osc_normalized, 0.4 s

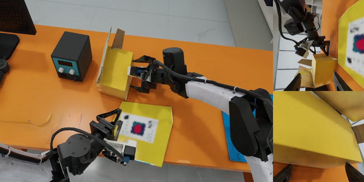R 527 -15 64, 39 80 -46, 81 -6 59, 92. L 304 27 115, 83 -54 -12, -18 -5 -98, 55. Camera 1 1 705, 57 -4 -82, 4 -100 7

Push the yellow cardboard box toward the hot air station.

[0.020, 0.103, -0.027, -0.014, 0.011, -0.014, -1.00, -0.269, -0.123, -0.015, 0.038, -0.039, 0.122, -0.30]
